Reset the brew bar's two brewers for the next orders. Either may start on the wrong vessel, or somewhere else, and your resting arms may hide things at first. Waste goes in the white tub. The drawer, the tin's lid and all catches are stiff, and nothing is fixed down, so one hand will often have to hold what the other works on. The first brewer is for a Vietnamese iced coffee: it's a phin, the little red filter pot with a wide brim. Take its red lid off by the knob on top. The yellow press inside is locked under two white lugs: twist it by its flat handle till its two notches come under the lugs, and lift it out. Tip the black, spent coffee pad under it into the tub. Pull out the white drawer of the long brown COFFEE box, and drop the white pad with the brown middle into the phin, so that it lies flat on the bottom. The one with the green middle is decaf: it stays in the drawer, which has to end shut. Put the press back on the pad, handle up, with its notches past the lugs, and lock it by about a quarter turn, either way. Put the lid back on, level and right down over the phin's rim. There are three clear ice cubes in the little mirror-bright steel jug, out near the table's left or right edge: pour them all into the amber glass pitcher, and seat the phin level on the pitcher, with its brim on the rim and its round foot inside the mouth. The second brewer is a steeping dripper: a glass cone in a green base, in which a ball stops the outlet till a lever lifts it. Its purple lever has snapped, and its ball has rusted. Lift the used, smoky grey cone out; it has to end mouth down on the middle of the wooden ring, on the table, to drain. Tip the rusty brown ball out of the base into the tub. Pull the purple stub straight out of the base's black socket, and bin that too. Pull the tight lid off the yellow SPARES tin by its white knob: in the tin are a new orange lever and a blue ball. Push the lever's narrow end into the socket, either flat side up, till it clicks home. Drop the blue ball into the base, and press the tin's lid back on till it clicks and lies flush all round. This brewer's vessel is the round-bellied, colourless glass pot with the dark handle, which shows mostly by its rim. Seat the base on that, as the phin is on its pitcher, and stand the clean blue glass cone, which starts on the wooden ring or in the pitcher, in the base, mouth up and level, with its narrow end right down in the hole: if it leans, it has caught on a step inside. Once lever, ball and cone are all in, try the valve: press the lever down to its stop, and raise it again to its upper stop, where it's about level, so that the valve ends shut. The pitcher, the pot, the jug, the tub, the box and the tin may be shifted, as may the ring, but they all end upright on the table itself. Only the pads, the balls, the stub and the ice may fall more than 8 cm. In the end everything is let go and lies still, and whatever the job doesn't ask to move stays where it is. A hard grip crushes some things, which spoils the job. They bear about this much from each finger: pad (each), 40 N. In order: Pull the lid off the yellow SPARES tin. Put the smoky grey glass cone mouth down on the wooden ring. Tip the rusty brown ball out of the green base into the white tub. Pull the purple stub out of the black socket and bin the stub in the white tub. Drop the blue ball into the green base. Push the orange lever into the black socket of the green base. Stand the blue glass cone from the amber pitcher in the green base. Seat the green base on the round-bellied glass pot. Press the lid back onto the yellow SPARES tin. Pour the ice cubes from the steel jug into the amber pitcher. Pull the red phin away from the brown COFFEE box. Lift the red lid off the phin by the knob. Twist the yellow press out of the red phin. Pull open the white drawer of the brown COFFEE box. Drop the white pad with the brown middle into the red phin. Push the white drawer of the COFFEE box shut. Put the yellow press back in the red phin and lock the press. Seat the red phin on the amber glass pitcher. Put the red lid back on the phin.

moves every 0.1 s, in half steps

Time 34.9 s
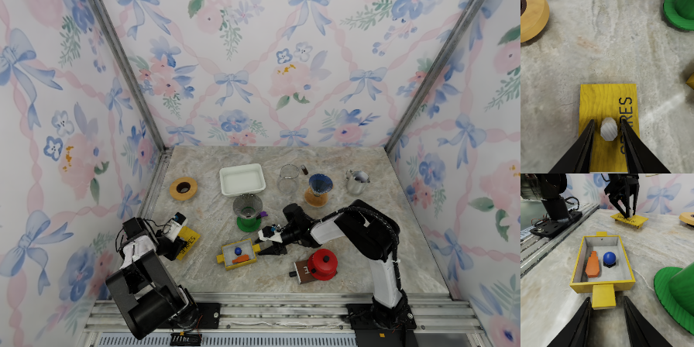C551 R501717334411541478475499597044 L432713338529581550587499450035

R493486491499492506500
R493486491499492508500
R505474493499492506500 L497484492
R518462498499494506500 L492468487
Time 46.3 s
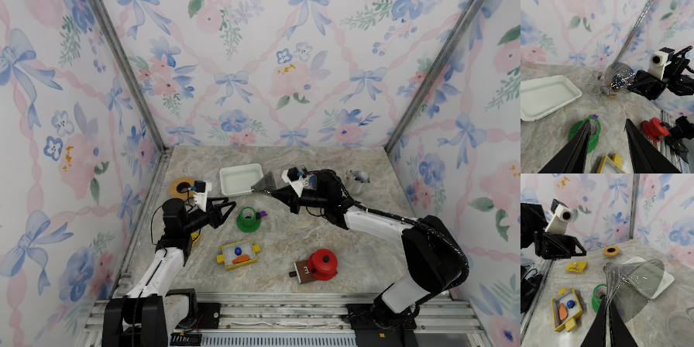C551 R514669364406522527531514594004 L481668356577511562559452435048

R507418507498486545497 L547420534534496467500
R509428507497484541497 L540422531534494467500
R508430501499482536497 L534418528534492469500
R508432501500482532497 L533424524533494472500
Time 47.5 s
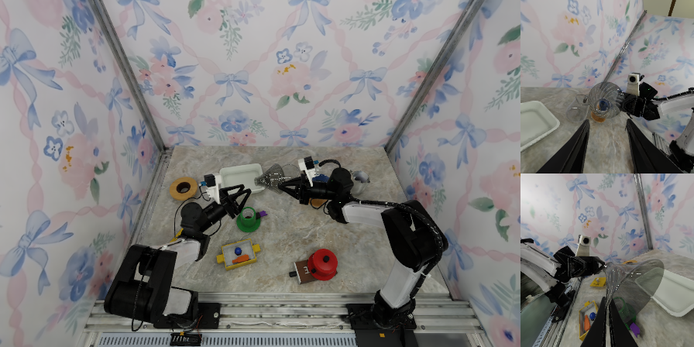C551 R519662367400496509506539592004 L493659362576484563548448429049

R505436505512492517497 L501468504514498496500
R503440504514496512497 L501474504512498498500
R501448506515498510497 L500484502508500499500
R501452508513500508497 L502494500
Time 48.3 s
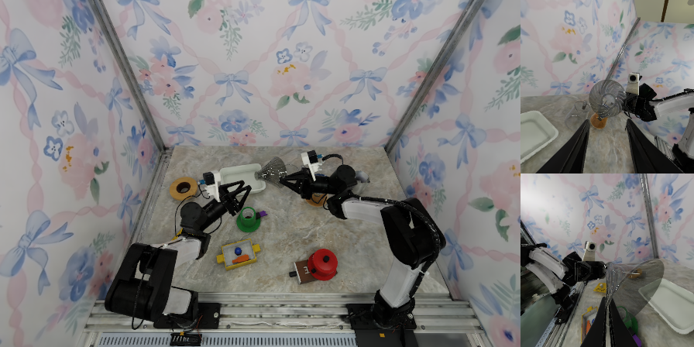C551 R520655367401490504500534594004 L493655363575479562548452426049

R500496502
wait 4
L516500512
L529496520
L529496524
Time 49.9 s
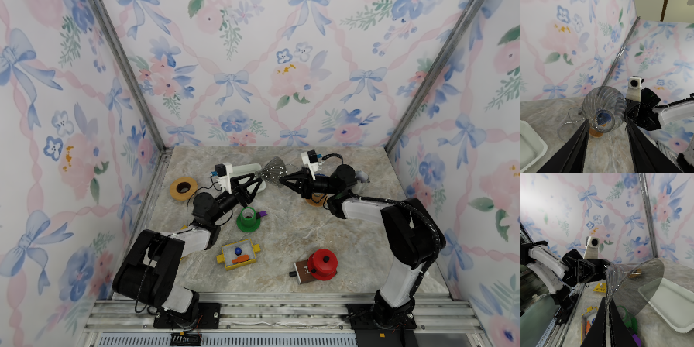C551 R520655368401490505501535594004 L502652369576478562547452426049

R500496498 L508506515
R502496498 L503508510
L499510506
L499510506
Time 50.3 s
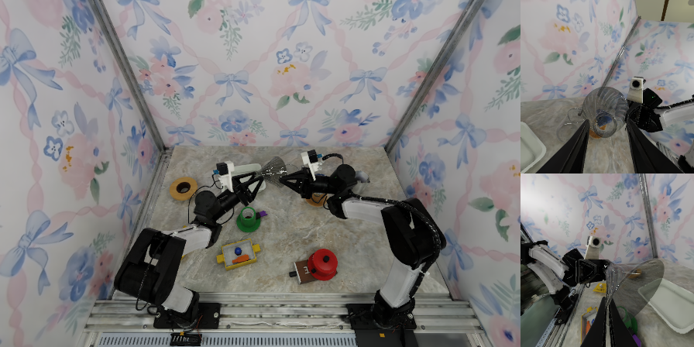C551 R520655368401490505501535594004 L502652370576479562547452426049

L499510506
L499510506
L499508504
L498506502
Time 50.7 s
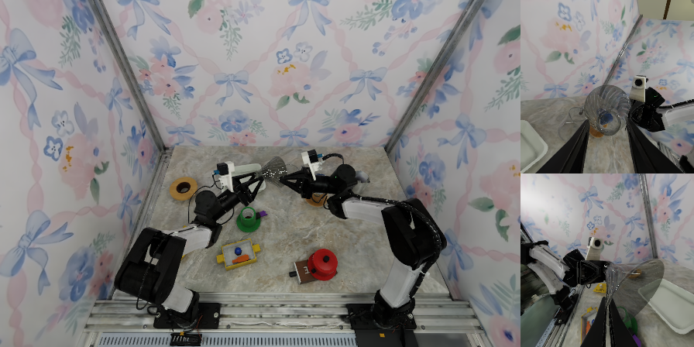C551 R520655367401490505501535594004 L502653370575480563548451427049

hold
L500500500500500500460
L500500500500500500460
L500500500500500500468
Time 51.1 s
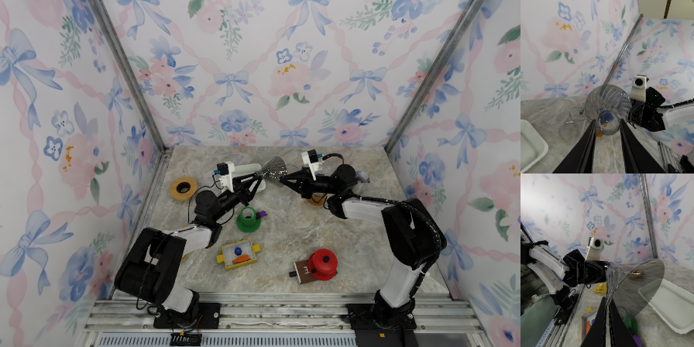C551 R520655367401490505501535594004 L502653370575480563548452427030

L498500500500498500470
L498500500500498500470
L498500500500500500470
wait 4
R500502500500500500525
R500502500500500500525
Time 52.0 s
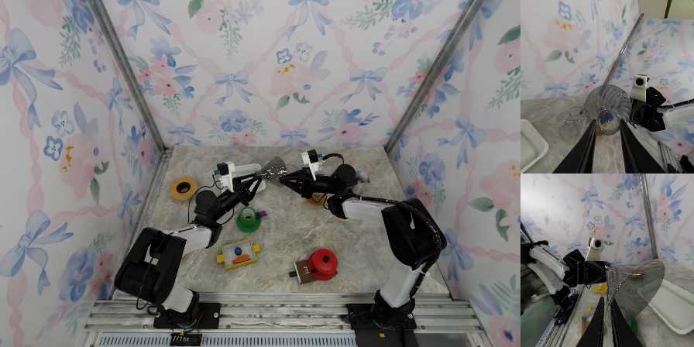C551 R520654367401489505501534594018 L502654370576481563548451427030

R500502500500500500518
R498506500 L502492498
R498510502 L500490498
R498510502 L500490498
R526512501 L500490498
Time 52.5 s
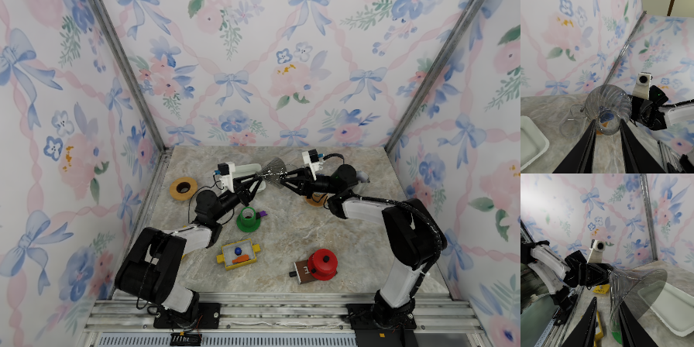C551 R520654367401489505501533594028 L503655371576483563548450428030

R554516499 L501488496
R572518495 L473494508499498508490
R575516486 L444500519490494519490
R552508479498492498500 L440502520489496524490
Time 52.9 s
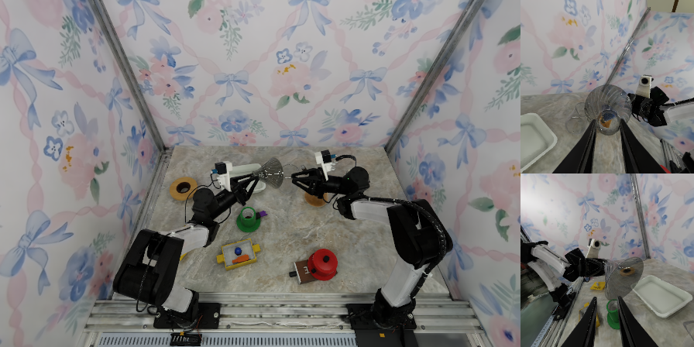C551 R531656370401489509505533594028 L498655373574487566553451431030

R539494459498490498500 L434502521486496528490
R533480443498490498500 L440514516480502533490
R527478444498492498500 L449526511476504529490
R529474446498494498500 L443536511474502530490
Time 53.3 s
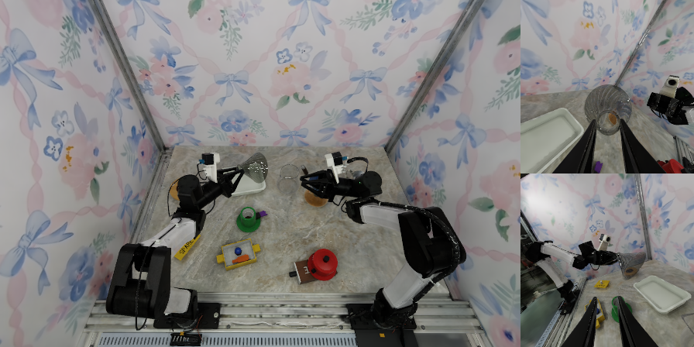C551 R537651363401488507503530595028 L486655378571500570563455436030

R529482448494494499500 L443540509472502532490
R526494454490494497500 L448536507474504530490
R514504470488494498500 L442532506474502530490
R504512485488494498500 L440538504472504532490
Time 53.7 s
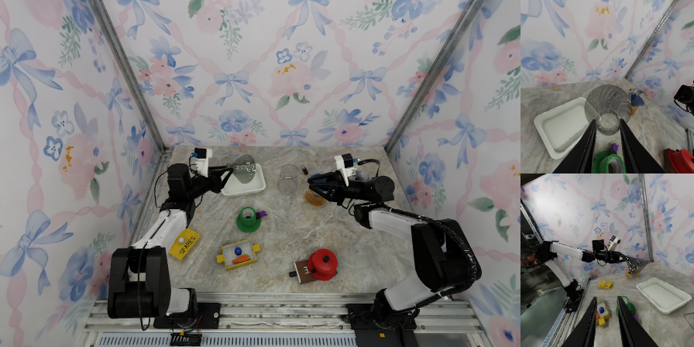C551 R541646357401488506502529596028 L475658382567517572571460443030

R499520494488496498500 L448540501473504528490
R499522496487496496500 L442548504469504528490
R500522498488496498500 L442558502465504529490
R500522498488496498500 L448552501469504524490
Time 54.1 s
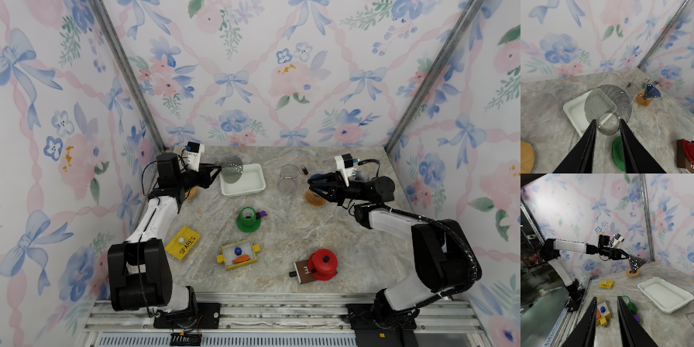C551 R541646357401488505502530595028 L464662387561534572579467448030

R500520498490498497500 L441550498469502524490
R500516502492498497500 L437552498467500526490
R501512504 L441546500469500524490
R501508504 L437548498469498526490
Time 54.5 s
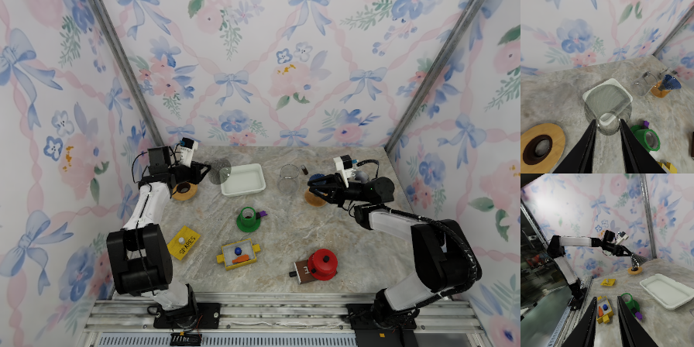C551 R541648356401489505501533594028 L454666391553549569584474453030

R499506504 L435552496467498526490
R499506504 L441548494469498524490
R499504504 L437550496469498524490
L435552494467498524490
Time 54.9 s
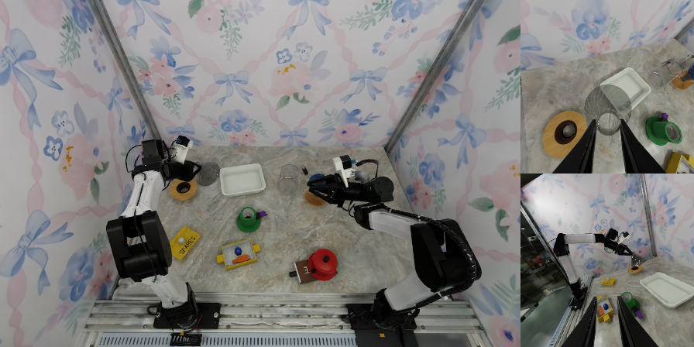C551 R541649356401490505501535594028 L443671395543562565589483458030

L441544494469498522490
L436548492469496522490
L438548488469496522490
L442548489468496520490
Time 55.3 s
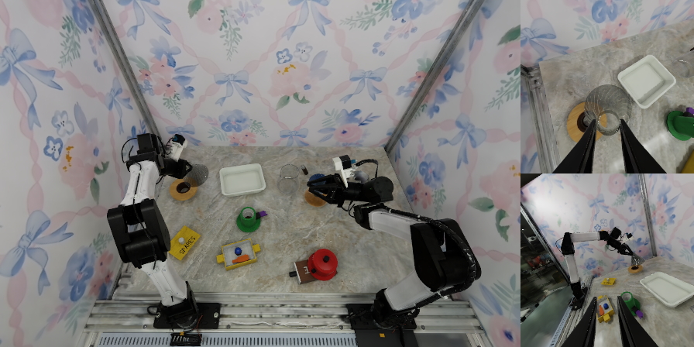C551 R541649357401490505501535594028 L432677399531573561592492462030

L461538483474496514490
L469534480475496511490
L475528477477498509490
L474526483479498507490
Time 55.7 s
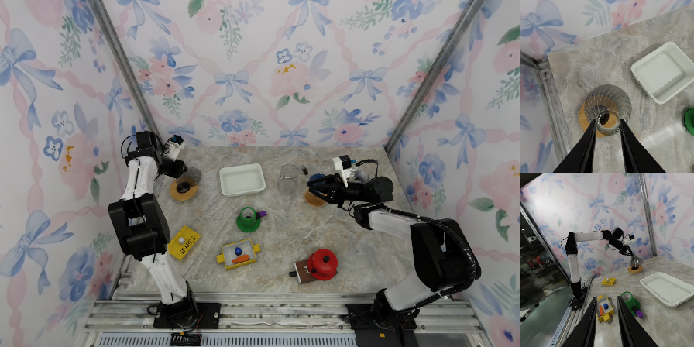C551 R541649357401490505501535594028 L426680400523579556593499464030

L476526483480498505490
L479526479480496503490
L485524478480498501490
L487520479482498500490
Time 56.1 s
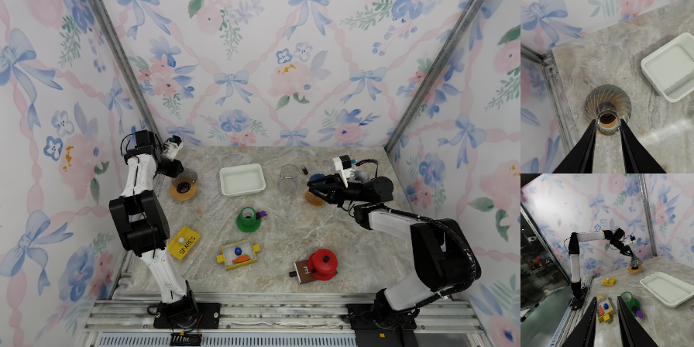C551 R541649357401490505501535594028 L422683401519582554594502465030

L489518479484498500490
L489520479482498500490
L491518477484498498490
L495516478485498496490
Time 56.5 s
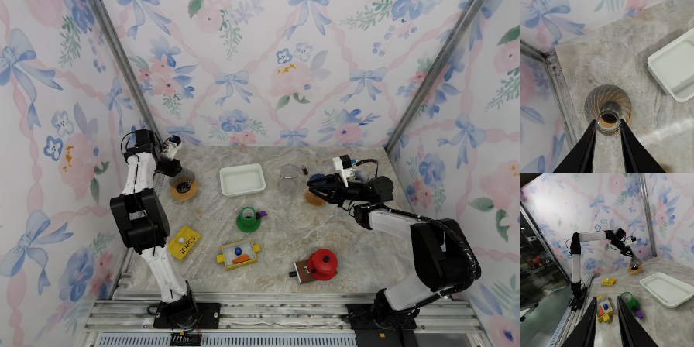C551 R541649357401490505501535594028 L420684402516584553594504465030

L501514474485498494490
L503512473487498494490
L505512475487498494490
L505512475487498494490
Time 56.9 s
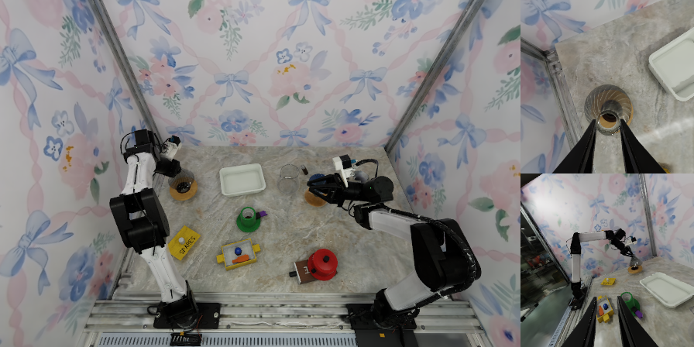C551 R541649357401490505501535594028 L419684402515584551594504466030

L505510477487500494490
L506508481489500495490
L504504487493500495490
L505504493
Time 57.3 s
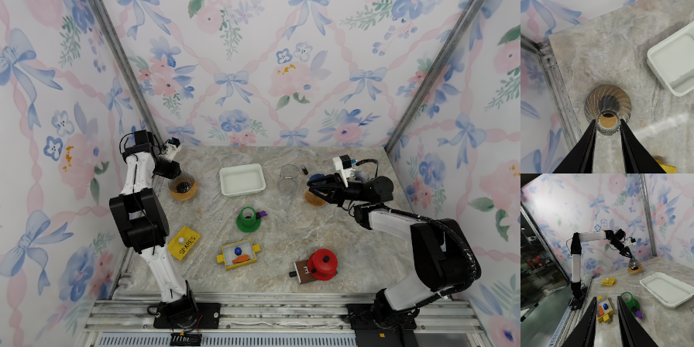C551 R541649357401490505501535594028 L419685399517586547594501466030

L504502497
hold
L504498501
L502498502
hold
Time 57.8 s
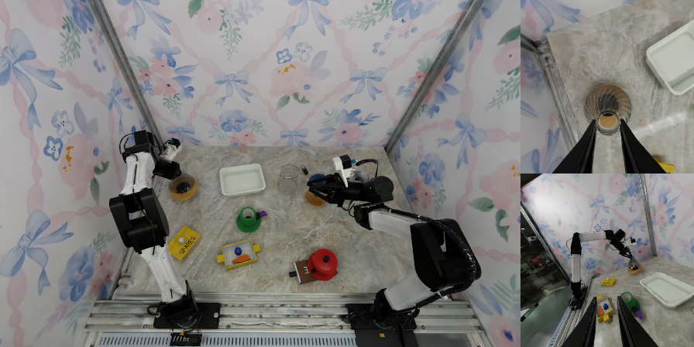C551 R541649357401490505501535594028 L420685399517587547594500466030

hold
hold
hold
L500512502
L498522502
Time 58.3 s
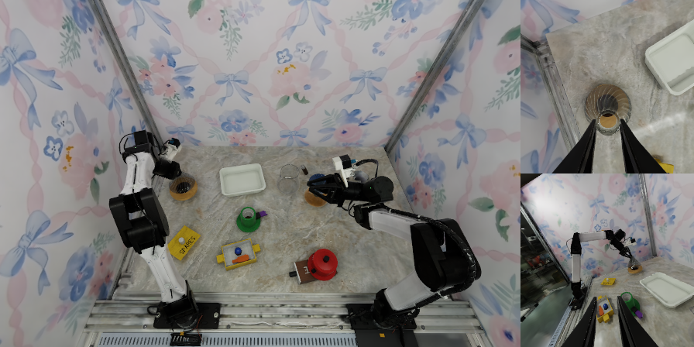C551 R541649357401490505501535594028 L420685399518586547594500466030

L498528502
L498536502
L500534500
L498532502
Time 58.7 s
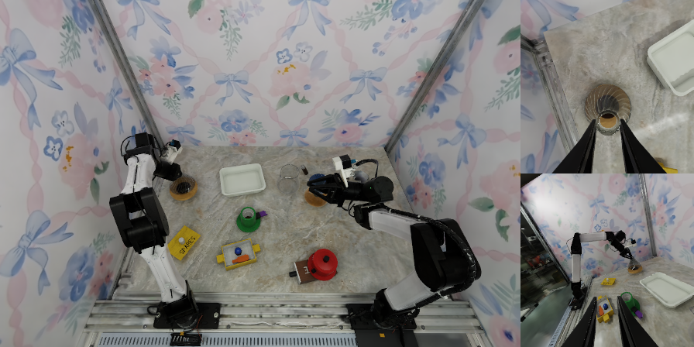C551 R541649357401490505501535594028 L420688399518586547594499466030

L498530500498500500490
L498532500
L500532500
L500528498
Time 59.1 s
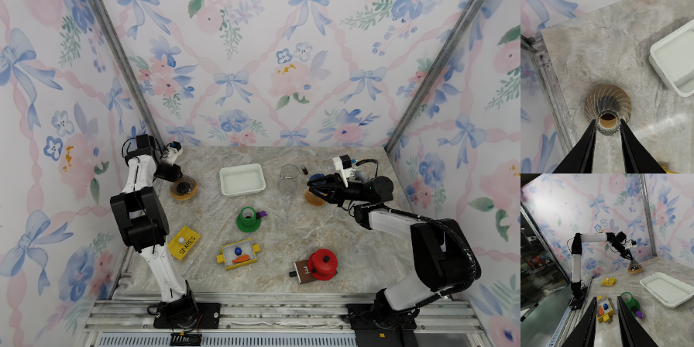C551 R541649357401490505501535594028 L420690399518586547594499466030

L500520498
L500516498
L500516498
L501516496
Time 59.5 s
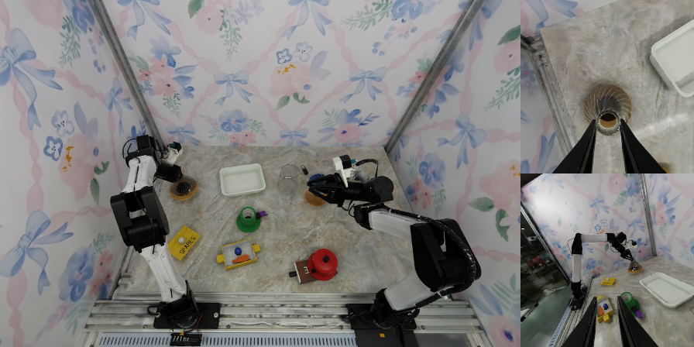C551 R541649357401490505501535594028 L420691399518587547594499466030

L499514496
L500508498
hold
hold
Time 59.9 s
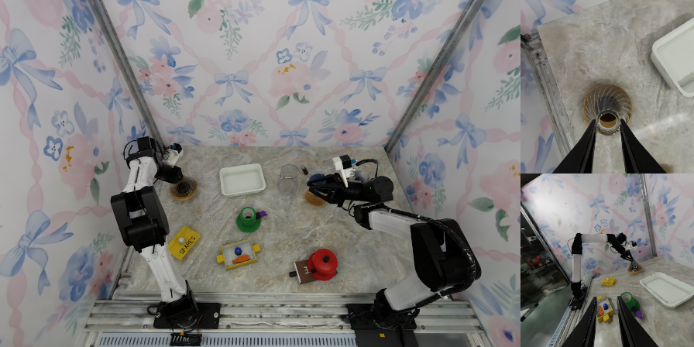C551 R541649357401490505501535594028 L420693399518587547594499466030

hold
hold
L500500498500500500520
L500500500500500500520
L500500500500500500518
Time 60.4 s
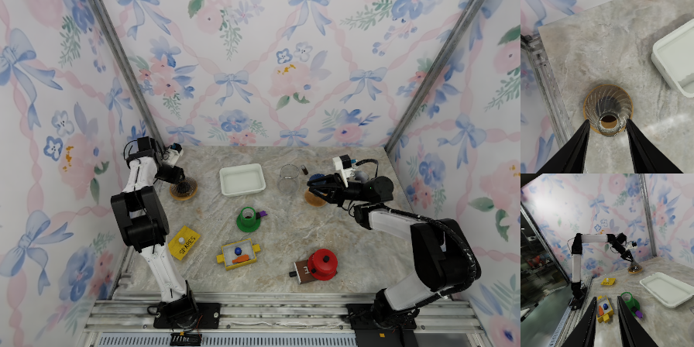C551 R541649357401490505501534594028 L420693400518586547594499466049

hold
L501500496
L501500496
L498478488
L495454480
L525430462500504498505
L558402452506508497505
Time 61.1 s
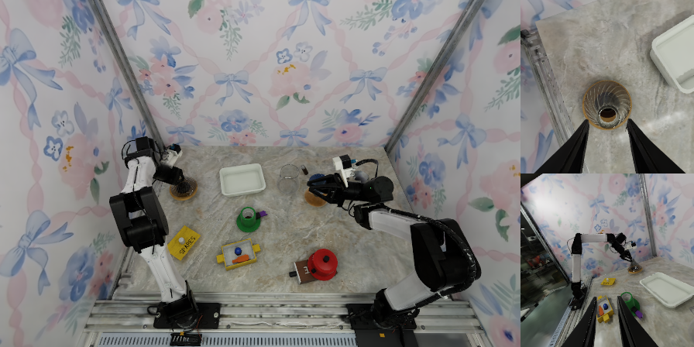C551 R541649357401490505501534594028 L419691397518587545594498466052

L591386444510512497508
L609388435510514497505
L613418439505516493508
L603450440501512492506
